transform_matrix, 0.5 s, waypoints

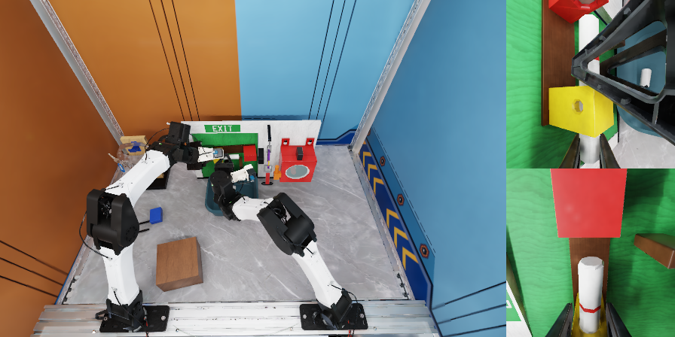R 512 40 185, 100 -2 -2, -2 0 -100, 32. L 515 109 190, 52 -45 -72, -82 -3 -58, 18. Camera -123 -69 888, 64 0 -77, -1 -100 -1
right matrix: -0.019 -0.017 1.000 0.512 -1.000 0.001 -0.019 0.040 -0.001 -1.000 -0.017 0.185; gripper: 0.032
left matrix: -0.240 -0.817 0.525 0.515 -0.891 -0.030 -0.453 0.109 0.386 -0.576 -0.721 0.190; gripper: 0.018

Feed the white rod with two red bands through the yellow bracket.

right matrix: -0.026 -0.018 1.000 0.514 -1.000 0.001 -0.026 0.036 0.000 -1.000 -0.018 0.185; gripper: 0.031
left matrix: -0.248 -0.817 0.521 0.513 -0.889 -0.022 -0.458 0.102 0.386 -0.576 -0.721 0.190; gripper: 0.012
